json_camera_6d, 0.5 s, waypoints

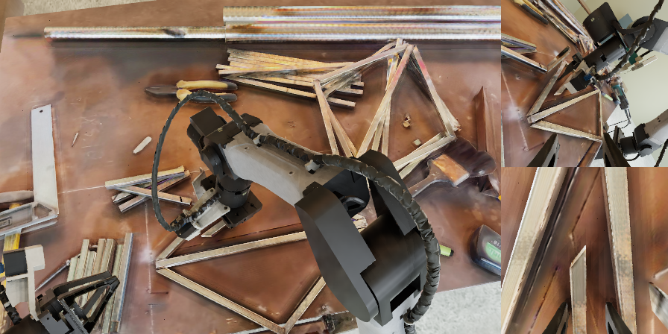R -45 94 730, -14 55 82, -61 -70 36, 37. L -208 167 554, 70 -52 49, 54 -8 -84, 42. Camera 702, 0 -47 -88
{"right": {"position": [-0.045, 0.094, 0.730], "rotation": [-0.777, 0.456, -0.434, -0.615, -0.700, 0.363], "gripper": 0.037}, "left": {"position": [-0.208, 0.167, 0.554], "rotation": [-0.474, -0.851, -0.225, 0.536, -0.076, -0.841], "gripper": 0.042}}

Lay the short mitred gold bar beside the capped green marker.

{"right": {"position": [-0.041, 0.099, 0.730], "rotation": [-0.775, 0.459, -0.434, -0.619, -0.688, 0.378], "gripper": 0.000}, "left": {"position": [-0.207, 0.165, 0.548], "rotation": [-0.466, -0.853, -0.233, 0.526, -0.056, -0.848], "gripper": 0.043}}
